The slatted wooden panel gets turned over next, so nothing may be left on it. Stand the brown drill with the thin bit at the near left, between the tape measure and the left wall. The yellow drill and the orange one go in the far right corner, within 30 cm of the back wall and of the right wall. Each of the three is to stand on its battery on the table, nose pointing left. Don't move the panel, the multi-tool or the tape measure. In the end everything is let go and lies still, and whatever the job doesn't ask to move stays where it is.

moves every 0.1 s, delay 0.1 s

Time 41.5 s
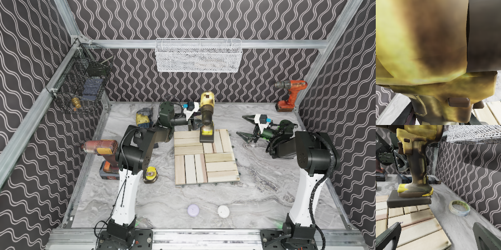C551 R561679395409499540540487591089 L527668396600498508509517402047

R476513498498490500500 L500548511497498501490
R481513498497492500500 L499544511498497501490
R484512499497493500500 L499541511498497501490
R485513500497494500500 L499541511498497501490
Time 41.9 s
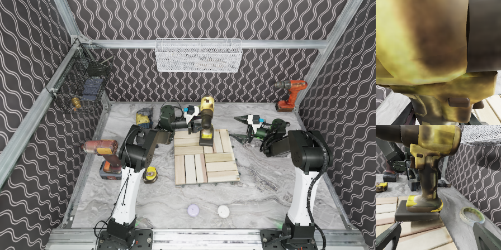C551 R553680393405498530530486594089 L527674396600498507507516402047

R487514501496495500500 L499542511497496501490
R491513501496497500500 L499541511496496501490
R492512502496497501500 L499542511496496501490
R492513502496497501500 L499544511496496501490
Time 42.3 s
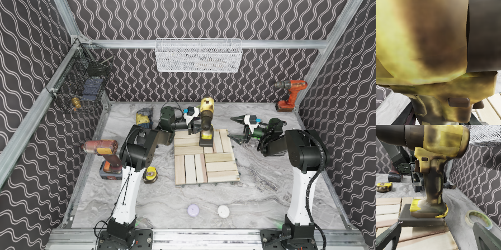C551 R550680392403498526526486596089 L527675396600498507507517402047

R491513502497496500500 L499546511495496502490
R490512501497496500500 L499548511495496502490
R492511502497497500500 L499545511495496502490
R495512503496499500500 L499542510495496502490
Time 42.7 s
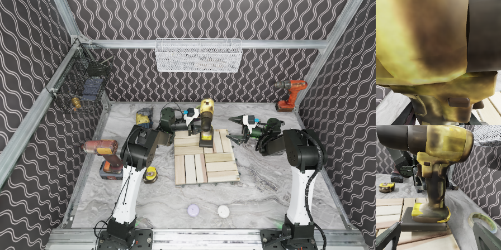C551 R548681392403498523523486596089 L527677396600498507507517402047

R497513503496499500500 L499539510496496501490
R498512503496500500500 L499537510496496501490
R498513503496500500500 L499537510496496501490
R498512503496500500500 L499537510495496502490
